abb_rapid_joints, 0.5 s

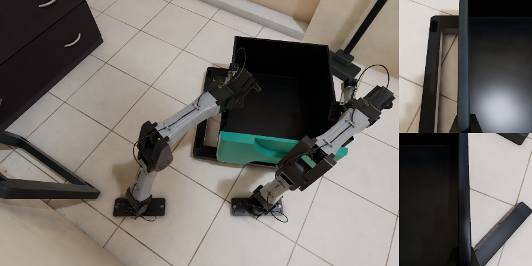R joints -52 94 89 -53 -27 -35, 310 -504 233, 65 -9 -76, -15 -99 -1, 10. L joints -52 117 118 -57 -26 -35, 377 -120 236, 66 -12 -74, -15 -99 2, 10. Camera -179 -5 994, 46 0 -89, 0 -100 0
T_ROB_R: MoveAbsJ [-52.1,94.1,89.1,-53.0,-26.9,-35.3], vmax, fine, tool0;
T_ROB_R: g_MoveTo 9.8;
T_ROB_L: MoveAbsJ [-51.5,116.9,118.4,-57.3,-26.1,-34.7], vmax, fine, tool0;
T_ROB_L: g_MoveTo 9.8;

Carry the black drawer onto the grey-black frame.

T_ROB_R: MoveAbsJ [-52.3,94.8,89.7,-52.7,-27.7,-35.7], vmax, fine, tool0;
T_ROB_R: g_MoveTo 0.0;
T_ROB_L: MoveAbsJ [-51.8,117.4,118.9,-58.0,-26.8,-35.2], vmax, fine, tool0;
T_ROB_L: g_MoveTo 0.0;
